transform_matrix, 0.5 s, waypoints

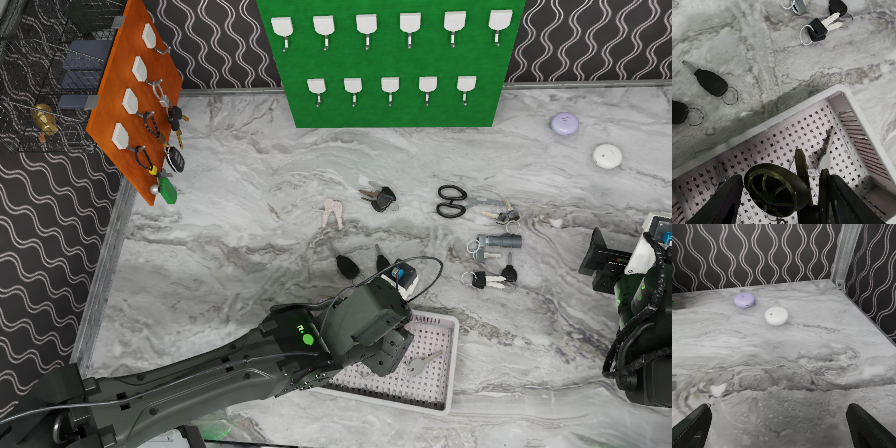R 364 -343 88, 93 -16 -33, -18 -98 -4, 90. L 212 22 99, 39 -36 -85, -58 -81 8, 58. Camera -3 -1 868, 44 13 -89, 7 -99 -11
right matrix: 0.321 -0.184 0.929 0.364 -0.096 -0.982 -0.162 -0.343 0.942 -0.038 -0.333 0.088; gripper: 0.090
left matrix: 0.718 -0.579 0.385 0.212 -0.461 -0.811 -0.359 0.022 0.521 0.081 -0.850 0.099; gripper: 0.058

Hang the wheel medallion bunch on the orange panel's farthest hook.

right matrix: 0.320 -0.185 0.929 0.364 -0.096 -0.982 -0.162 -0.343 0.943 -0.038 -0.332 0.088
left matrix: 0.714 -0.567 0.411 0.213 -0.440 -0.820 -0.366 0.023 0.545 0.080 -0.835 0.107; gripper: 0.054
